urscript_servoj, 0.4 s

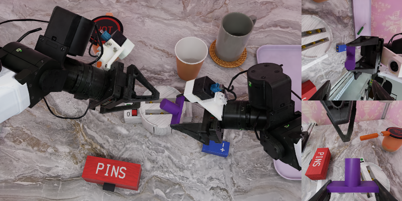R joints 27 80 31 18 -47 -24, 256 -46 147, 21 91 -36, 97 -23 1, 66. L joints -28 87 66 -37 46 -34, 259 32 202, 0 -81 -59, -13 -59 80, 64. Camera -5 1 723, 45 2 -89, 1 -100 -2
servoj([0.4706, 1.4021, 0.5487, 0.3199, -0.8182, -0.4255]) # right
rq_move(77) # right
servoj([-0.4810, 1.5149, 1.1598, -0.6478, 0.8042, -0.6012]) # left
rq_move(82) # left

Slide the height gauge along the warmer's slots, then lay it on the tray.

servoj([0.4697, 1.3964, 0.5451, 0.3259, -0.8245, -0.4260]) # right
rq_move(189) # right
servoj([-0.4810, 1.5149, 1.1598, -0.6481, 0.8017, -0.6012]) # left
